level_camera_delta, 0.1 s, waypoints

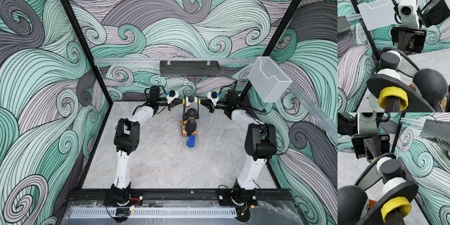R 207 616 626, -94 11 32, 28 -26 92, 0. L 85 615 625, 99 9 14, 12 25 -96, 0. Camera 869, 0 75 66, 100 0 0

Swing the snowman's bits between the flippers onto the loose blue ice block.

R492511511501498501500 L504518512500502500500
